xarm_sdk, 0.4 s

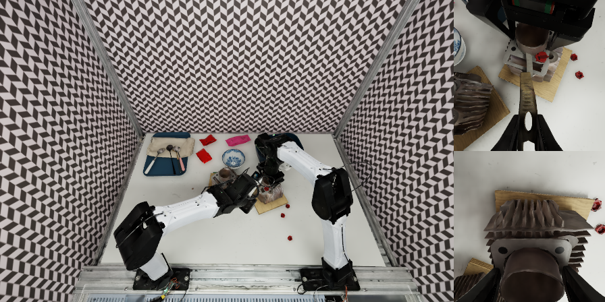R 362 -114 102, -1 0 -100, -88 -47 1, 65. L 271 -23 129, 46 -43 -77, -68 -73 0, 23. Camera -115 61 899, 63 1 -78, 0 -100 -1
right.set_servo_cartesian([362.3, -114.4, 101.8, 179.3, 0.3, -62.1])
right.set_gripper_position(606)
left.set_servo_cartesian([271.1, -22.7, 128.6, -179.7, -39.4, -43.4])
left.set_gripper_position(213)

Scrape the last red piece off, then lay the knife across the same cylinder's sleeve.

right.set_servo_cartesian([362.3, -114.8, 104.2, 179.6, 0.1, -62.0])
right.set_gripper_position(607)
left.set_servo_cartesian([271.8, -23.4, 130.3, -179.8, -39.7, -43.3])
left.set_gripper_position(73)
